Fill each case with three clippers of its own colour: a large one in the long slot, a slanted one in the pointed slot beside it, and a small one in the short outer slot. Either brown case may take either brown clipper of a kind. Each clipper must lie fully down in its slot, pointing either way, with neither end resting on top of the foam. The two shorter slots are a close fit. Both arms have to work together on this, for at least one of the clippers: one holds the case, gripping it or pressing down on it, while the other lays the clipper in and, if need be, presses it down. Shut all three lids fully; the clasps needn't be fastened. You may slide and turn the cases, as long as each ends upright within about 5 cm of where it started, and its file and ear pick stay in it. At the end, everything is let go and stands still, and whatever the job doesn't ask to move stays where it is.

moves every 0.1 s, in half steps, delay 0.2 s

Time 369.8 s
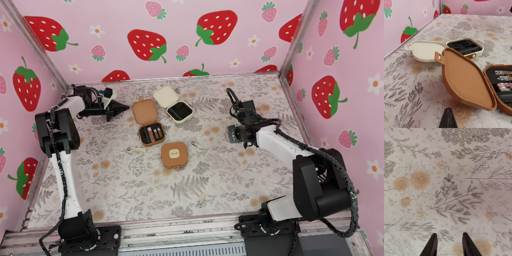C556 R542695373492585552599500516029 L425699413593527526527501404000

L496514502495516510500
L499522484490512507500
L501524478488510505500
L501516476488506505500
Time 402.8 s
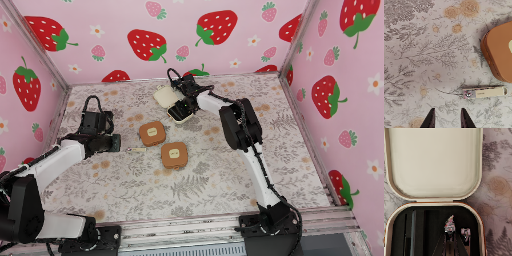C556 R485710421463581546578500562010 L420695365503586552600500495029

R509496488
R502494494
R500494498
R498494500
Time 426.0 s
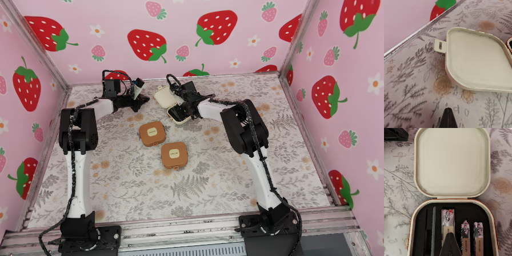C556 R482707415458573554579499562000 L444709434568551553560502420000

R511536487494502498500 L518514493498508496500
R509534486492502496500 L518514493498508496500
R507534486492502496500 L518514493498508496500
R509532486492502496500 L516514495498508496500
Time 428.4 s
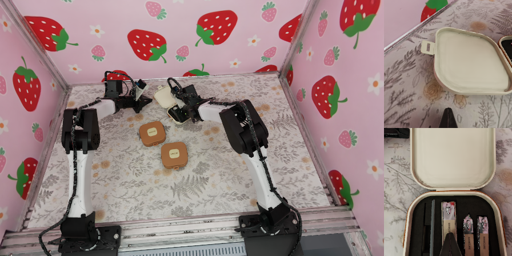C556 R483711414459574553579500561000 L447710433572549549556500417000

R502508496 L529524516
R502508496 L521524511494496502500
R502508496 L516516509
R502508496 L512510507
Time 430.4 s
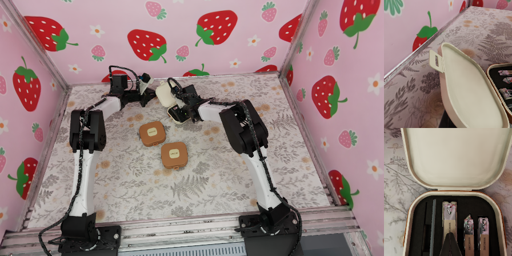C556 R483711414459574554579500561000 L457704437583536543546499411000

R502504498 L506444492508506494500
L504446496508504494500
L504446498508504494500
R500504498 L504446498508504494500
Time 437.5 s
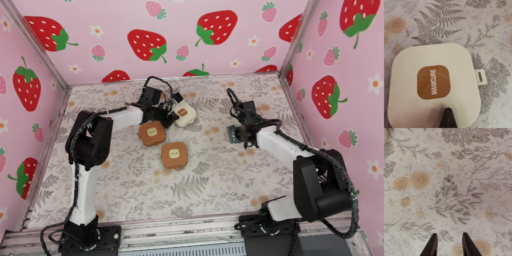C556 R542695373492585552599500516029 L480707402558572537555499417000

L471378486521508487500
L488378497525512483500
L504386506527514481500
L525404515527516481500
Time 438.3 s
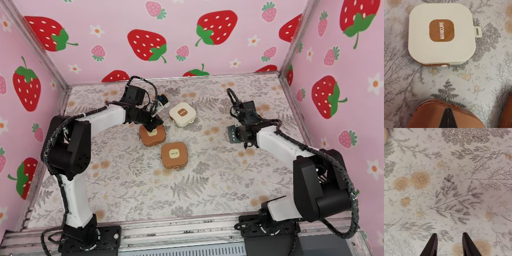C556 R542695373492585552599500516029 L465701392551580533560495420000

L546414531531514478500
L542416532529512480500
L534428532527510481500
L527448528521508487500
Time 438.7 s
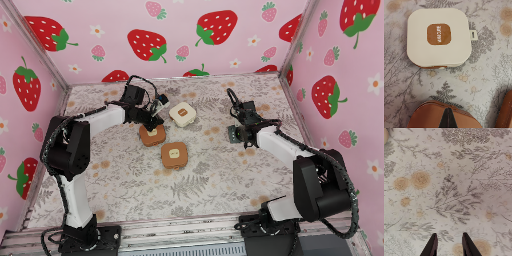C556 R542695373492585552599500516029 L465700392553578532558494419000

L517472519512504493500
L509490511506502496500
L504500504
L502504500
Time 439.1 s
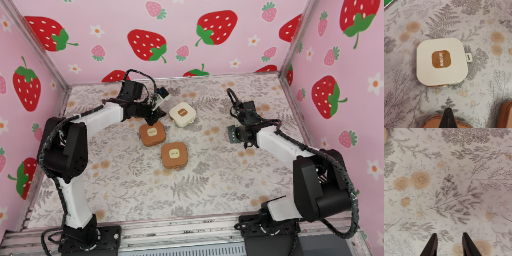C556 R542695373492585552599500516029 L469691396560570538554499416000

L500506498
L500508498
L498508498
L496508500
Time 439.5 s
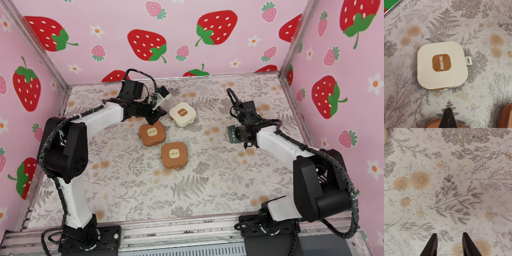C556 R542695373492585552599500516029 L470690396561569539554500416000

L496508500
L496508500
L496508500
L498506500
L496506500498498502540
L496506500498498502540
L496506500498498502534
L498506498498498502511
L498506498498500502506
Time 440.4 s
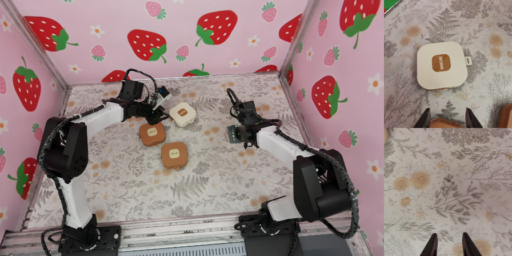C556 R542695373492585552599500516029 L470690396561569539554500416042

L498506498
L498506498
L500504500
hold
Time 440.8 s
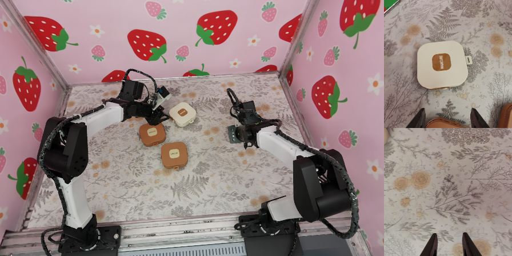C556 R542695373492585552599500516029 L470690396561569539554500416050

hold
hold
hold
hold
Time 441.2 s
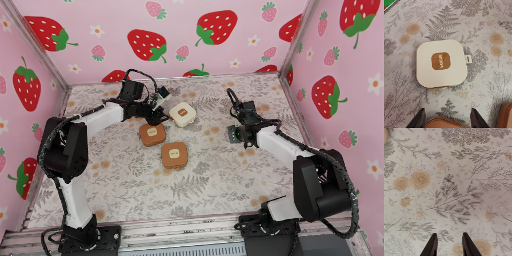C556 R542695373492585552599500516029 L470690396560570539554500416050

hold
hold
hold
hold
hold
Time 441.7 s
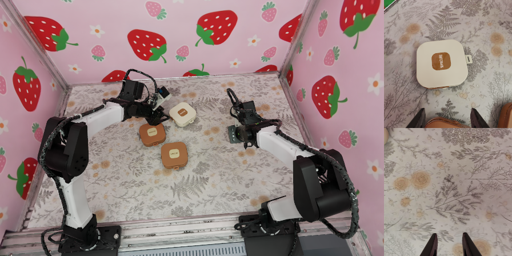C556 R542695373492585552599500516029 L470691396560570538554500416050

hold
hold
hold
hold
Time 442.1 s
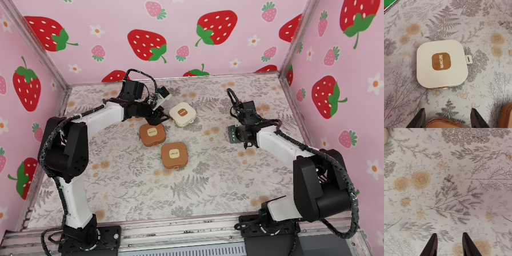C556 R542695373492585552599500516029 L470691396560570539554500416050

done
